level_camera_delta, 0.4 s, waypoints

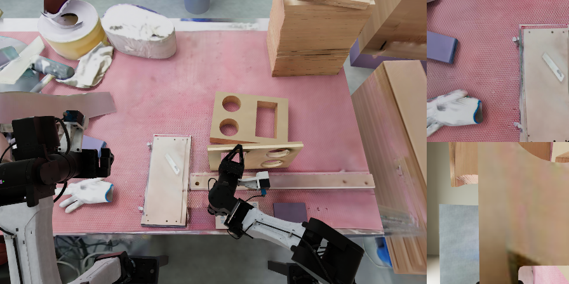R 81 726 270, 34 1 94, 4 100 -3, 24. L -302 624 210, 3 89 45, 100 -2 -4, 95. Camera 917, 1 93 38, 100 -1 0

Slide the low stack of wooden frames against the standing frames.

R501503496502504503476
